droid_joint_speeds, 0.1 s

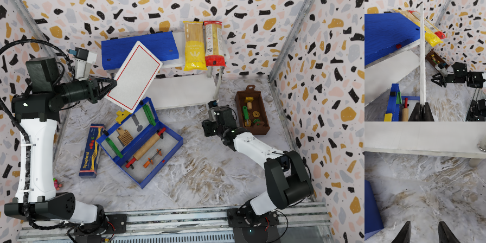R joints 19 88 49 -4 -4 9, 389 -152 107, 66 31 -68, 27 -95 -17, 35. L joints 1 86 110 -57 51 3, 350 181 439, 54 -78 -33, -67 -63 39, 5. Camera -121 -12 949, 53 -3 -85, -5 -100 0

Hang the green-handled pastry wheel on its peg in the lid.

[-0.43, 0.17, 0.40, -0.55, -0.10, -0.19, 0.63, 0.00, 0.00, 0.00, 0.00, 0.00, 0.00, 1.00]
